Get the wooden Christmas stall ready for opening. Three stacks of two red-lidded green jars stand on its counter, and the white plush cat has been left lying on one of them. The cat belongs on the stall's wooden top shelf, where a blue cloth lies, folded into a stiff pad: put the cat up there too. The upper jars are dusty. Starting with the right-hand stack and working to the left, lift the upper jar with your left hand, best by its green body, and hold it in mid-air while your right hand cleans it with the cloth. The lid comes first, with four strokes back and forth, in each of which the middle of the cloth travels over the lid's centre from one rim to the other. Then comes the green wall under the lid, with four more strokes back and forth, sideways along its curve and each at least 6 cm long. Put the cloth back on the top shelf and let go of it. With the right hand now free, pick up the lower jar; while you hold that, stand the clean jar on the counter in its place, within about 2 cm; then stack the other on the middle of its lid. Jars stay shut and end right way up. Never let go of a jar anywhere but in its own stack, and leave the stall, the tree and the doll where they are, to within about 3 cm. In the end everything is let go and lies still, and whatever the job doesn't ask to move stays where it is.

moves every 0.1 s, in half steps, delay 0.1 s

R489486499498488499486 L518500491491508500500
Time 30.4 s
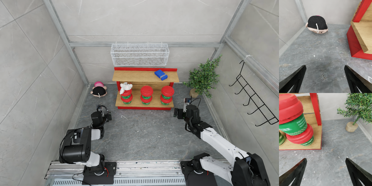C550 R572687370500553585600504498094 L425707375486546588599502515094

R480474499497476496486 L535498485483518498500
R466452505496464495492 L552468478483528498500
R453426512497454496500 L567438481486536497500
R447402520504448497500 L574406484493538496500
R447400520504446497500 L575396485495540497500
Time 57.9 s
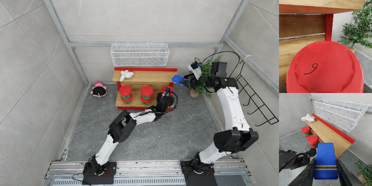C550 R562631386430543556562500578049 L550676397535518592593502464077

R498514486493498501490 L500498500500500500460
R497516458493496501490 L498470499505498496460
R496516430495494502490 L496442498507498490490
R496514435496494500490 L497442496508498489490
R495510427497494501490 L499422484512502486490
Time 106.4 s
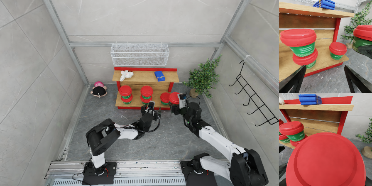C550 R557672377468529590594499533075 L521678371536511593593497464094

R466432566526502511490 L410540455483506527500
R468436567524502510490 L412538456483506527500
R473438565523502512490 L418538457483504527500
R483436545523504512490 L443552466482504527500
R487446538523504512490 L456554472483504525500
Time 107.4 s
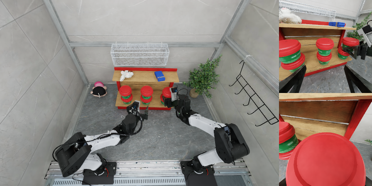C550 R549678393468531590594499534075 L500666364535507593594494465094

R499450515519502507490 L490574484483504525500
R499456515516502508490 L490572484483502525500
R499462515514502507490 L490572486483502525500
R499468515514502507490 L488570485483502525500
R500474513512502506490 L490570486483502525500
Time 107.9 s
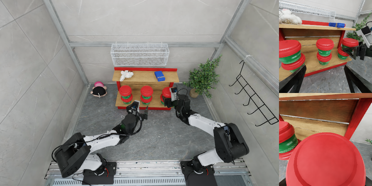C550 R549678393468531590594499534075 L500666364535507593594494465094

R500474513512502506490 L488570485483502525500
R499472511511502506490 L488570485483502525500
R500472509511502506490 L488570485483502525500
R500472509511502506490 L488570485483502523500
R500472509511502506490 L488570485483502523500
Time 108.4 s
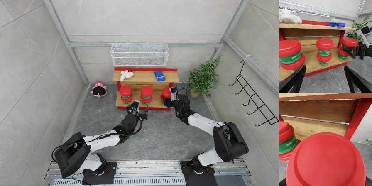C550 R549678394468530590594499534075 L500667364535508593594495465094

R500472509511502506490 L491562486484502521500
R500472509511502506490 L492552489487502520500
R500472509511502506490 L494550490487502520500
R500472509511502506490 L494550490488502519500
R500474509511502506490 L494550490486502518500
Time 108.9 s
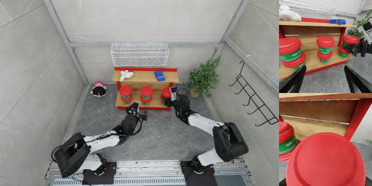C550 R549678394468530590594499534075 L499668364535510593594496465094

R499474506509502505490 L494550490486502518500
R499476506507502504490 L494550490486502518500
R500480504505502503490 L494548490488502519500
R500482504506502501490 L494548490488502519500
R500482504506502501490 L494544490489502517500
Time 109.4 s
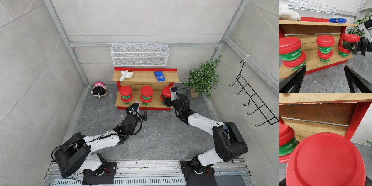C550 R549677394468528591594500533075 L499669363535511593594498465094

R501484503506502501490 L494542490490502515500
R503484504506500501490 L494540490491502513500
R501484503505500503490 L494538490491502513500
R501484503 L496536491491502513500
R499486502 L496534491491502513500
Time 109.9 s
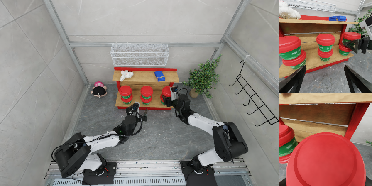C550 R549677394469528591594500533075 L499670363535512593594498465094

R499486502 L495534493491502513500
R499486502 L496534491491502513500
R499486502 L495534493491502513500
R499486502 L495534493491502513500
R499486502 L495534493491502513500
R499488502 L495534493492500511500
R499490502 L495534493492500511500
R499492502 L495530493492500511500
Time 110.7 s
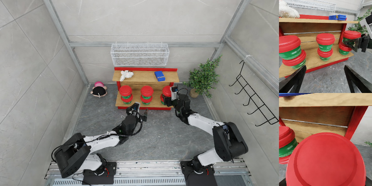C550 R549676395468527591594500533075 L499671363535513593594499465094

R499492502 L495528493493500510500
R499492502 L497526494493500510500
R500492500 L497524494494500508500
R500492500 L497524494494500508500
R500492500 L497524494494500508500
R500494500 L497524494494502508500
R498492504504500500490 L497524494494502508500
R499492506507502499490 L497524494494500508500
R498510508503502499490 L496524495494500508500
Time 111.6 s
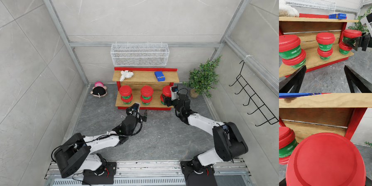C550 R549675395468525591594500533075 L499672363535514593593499464094

R497534505497500496490 L496524495494500508500
R502556501488500494490 L497524494494500508500
R504568493482500491490 L496526495494500508500
R504558488484500492520 L496526495494500508500
R505550487484500492520 L496526495494500508500
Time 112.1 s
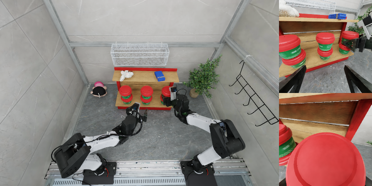C550 R548678396469526591595500533076 L499672363535514593593499464094

R506546485486500493518 L496524495494500508500
R507552481482500491500 L496524495494500508500
R512554464479500489500 L496522495494500508500
R519554447476500490500 L496520495495500506500
R529558418474500489500 L496518495496500507500
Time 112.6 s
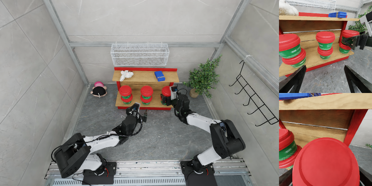C550 R548674396468521592595500533094 L499672363535515592593500464094

R538576398469500486500 L496516495496500507500
R534594405463500485500 L497516496496500507500
R531586410457506482500 L497514496497500505500
R530580412449512480500 L497514496495500504500
R517564423444516478500 L497514496495500504500
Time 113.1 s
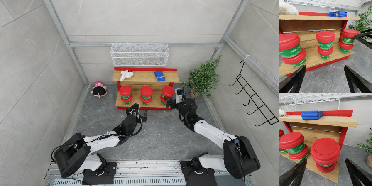C550 R554665383470519594595500531094 L499673363535515592593500464094

R497550440440516476500 L497514496495500504500
R494558461443514475500 L497514496
R494556468446512474500 L497514496
R495562470446512474500 L497512496
R490550472448510475500 L497510496
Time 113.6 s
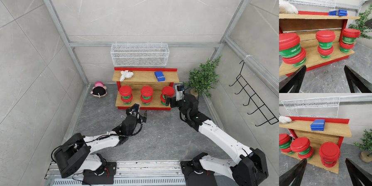C550 R549654378475527593597500526094 L499673363535516592593501464094

R485536481454508476486 L497510496
R486536488456506477486 L499510497
R485536494456506477492 L499510497
R491560491458504476500 L499510497
R497560501458506476500 L505510503
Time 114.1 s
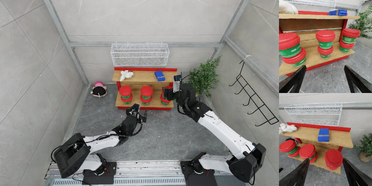C550 R542639381476532592597502524081 L499673363535516592593501464094

R502558514458506476500 L511508510498502504500
R499542531460508477500 L518506518
R504550522464506479500 L518506518499504502500
R503558524465506480500 L520502526
R501562532467504481500 L520498531
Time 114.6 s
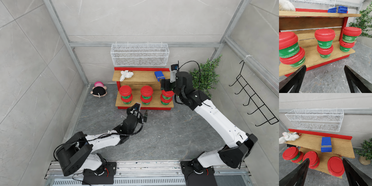C550 R538628388478535591597503522081 L500675364536518592593502464094

R493552548471504482500 L523496539500502500500
R497566532469502482500 L518494530
R495578531473500483500 L516494529
R497586532474500484500 L513498527
R493584539478500486500 L513502532
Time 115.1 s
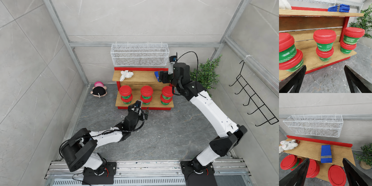C550 R536623398480534592598503520080 L501675369536519592593501463094

R490578540480498487500 L512500529502500501500
R492576525480498487500 L512496520
R494580515479498484500 L510494514
R498586508477498483500 L509492514
R498594508475498483500 L507492513
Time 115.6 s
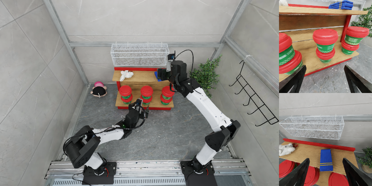C550 R535623404481531593598504519080 L502676372535519592593502464094

R497602510473498483500 L507492513
R499608511471498482500 L507494513503498499500
R498610508471498482500 L508496511
R500612504470498480500 L508496511
R500614500468498479500 L508496511
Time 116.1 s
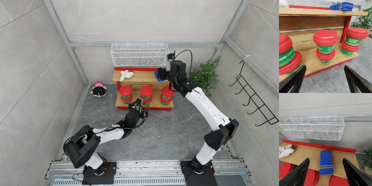C550 R535624406481530593598505519080 L502675373535519592593502464094

R500616500467498481500 L509494509
R501616498467498481500 L509494509
R501616498467498481500 L507496508
R501614498468498479500 L507496508
R501610498468498479500 L507496508
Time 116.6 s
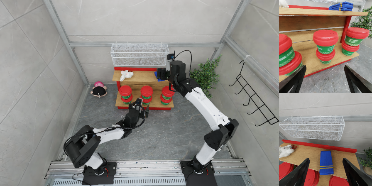C550 R535625406481531593598505519080 L502675373535519592593502464094

R501610498470498480500 L507496508
R501610498469498482500 L507496508
R501610498469498482500 L507496508
R502608496468498479500 L504498505
R502608496468498479500
R502608496468498479500
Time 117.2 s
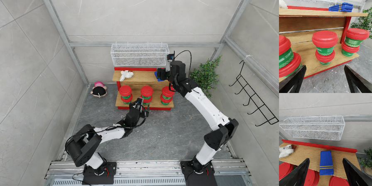C550 R535625406481531593598505519080 L503675374535518592593501464094

R500608496467498481500
R500608496467498481500
R501602494469498482500
R504592493472498481500
R505586491473498483500
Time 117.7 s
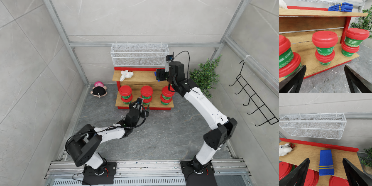C550 R534628407481533592598504519080 L503675374535518592593502464094

R505584491473498483500
R505586491473498483500
R505584491473500482500
R505584491473500482500
R505584491473498483500
R505584491473498483500
R503584490474498484500
R505584491474498484500
R505584491474498484500
R505578491474500484500
R505576491475500483500
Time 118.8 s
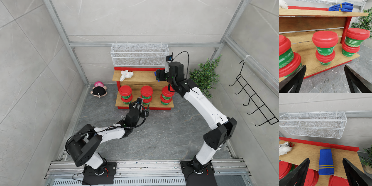C550 R534629407481534592598504519080 L503675374535518592593502464094

R505576491477500483500
R503582490475498483500
R502590492473496482500
R501608494468494479500
R498622495465494477500
R500636496463492476500
R502646496459492474500
